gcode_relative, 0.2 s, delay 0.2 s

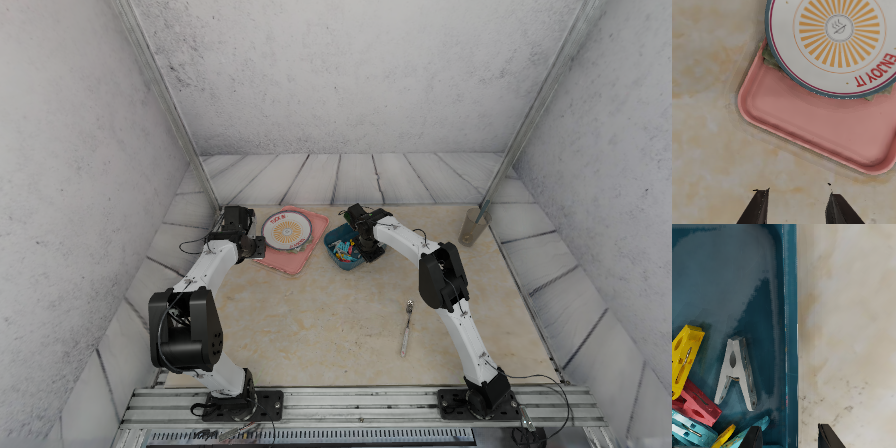R 450 -49 58, 26 -7 -96, -81 -55 -18, 31. L 406 322 154, 55 1 -83, 1 -100 0, 31. Camera -139 59 879, 67 0 -74, 0 -100 -1

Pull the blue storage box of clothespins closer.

T1 G91 G1 X-0.2 Y-0.3 Z0.0 A0.0 B0.0 C0.0 S30.0
T2 G91 G1 X0.0 Y0.0 Z0.0 A0.0 B0.0 C0.0 S29.7
